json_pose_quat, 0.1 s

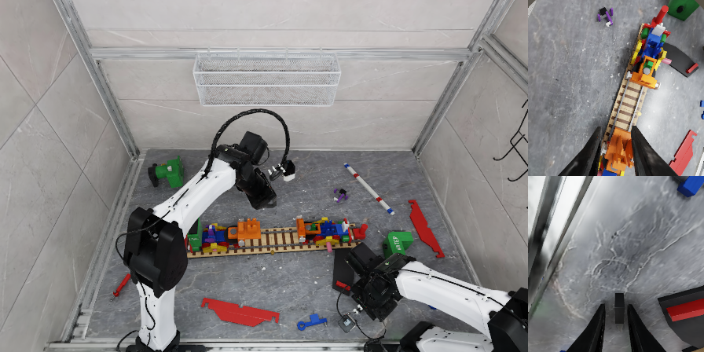R 130 -225 20, 0 -3 -100, 79 62 -1, 27. L 377 42 185, 16 -45 -88, -92 -39 3, 36. Camera -120 65 888, 64 -1 -77, 0 -100 1
{"right": {"position": [0.130, -0.225, 0.020], "rotation": [0.007, 0.438, 0.899, -0.012], "gripper": 0.027}, "left": {"position": [0.377, 0.042, 0.185], "rotation": [0.146, 0.809, -0.534, 0.197], "gripper": 0.036}}

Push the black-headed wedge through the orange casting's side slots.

{"right": {"position": [0.131, -0.225, 0.020], "rotation": [0.006, 0.438, 0.899, -0.008], "gripper": 0.005}, "left": {"rotation": [0.145, 0.809, -0.534, 0.198], "gripper": 0.035}}
